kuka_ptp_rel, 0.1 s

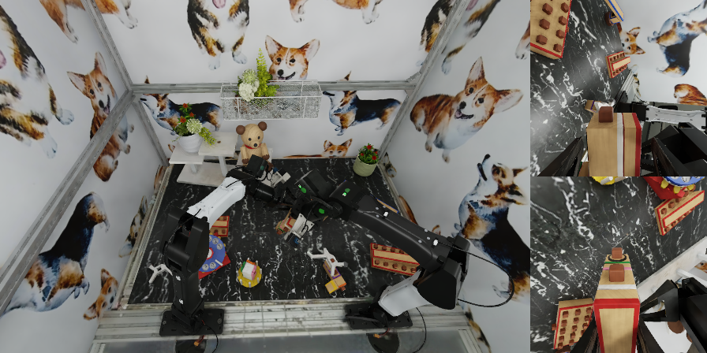R joints 44 87 85 -59 -5 -104, 253 -37 224, 28 39 -88, 43 77 47, 31. L joints -29 108 91 -42 61 -22, 307 -34 222, -21 -88 -43, -29 -37 88, 61. Camera -130 71 884, 65 -2 -76, -3 -100 0

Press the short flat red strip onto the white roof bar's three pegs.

R: GRIP(0.0)
L: PTP_REL {A1 -0.38, A2 -0.03, A3 -0.47, A4 0.94, A5 -0.17, A6 -0.60}
L: GRIP(61.3)
